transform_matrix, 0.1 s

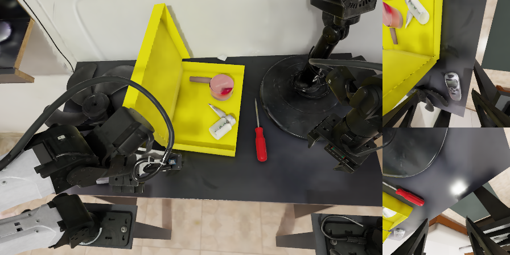R 180 -228 132, -10 11 -99, -72 -70 -1, 64. L 152 190 163, 31 -8 -95, -95 -1 -31, 90. Camera -13 -2 715, 40 13 -91, 6 -99 -12
right matrix: 0.689 -0.719 -0.095 0.180 -0.710 -0.695 0.108 -0.228 -0.144 -0.007 -0.990 0.132; gripper: 0.064
left matrix: -0.018 -0.952 0.306 0.152 -0.997 -0.006 -0.077 0.190 0.075 -0.307 -0.949 0.163; gripper: 0.090

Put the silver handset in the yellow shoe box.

left matrix: 0.006 -0.977 0.214 0.144 -0.998 -0.019 -0.063 0.230 0.065 -0.213 -0.975 0.139; gripper: 0.092
